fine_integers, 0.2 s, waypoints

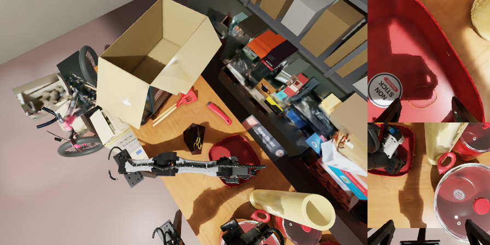R 279 -281 304, 46 -1 -89, -1 -100 1, 93. L 462 -143 46, 35 -28 -90, -63 -78 0, 66. Camera 207 -24 1032, 19 27 -94, 81 -58 0
27914,-28105,30391,30376,-103,7489,9320,46182,-14328,4593,27540,-9729,6452,6633

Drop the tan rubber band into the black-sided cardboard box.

27913,-28101,30400,30376,-100,7496,9320,46169,-13945,4825,27628,-9701,6309,6701
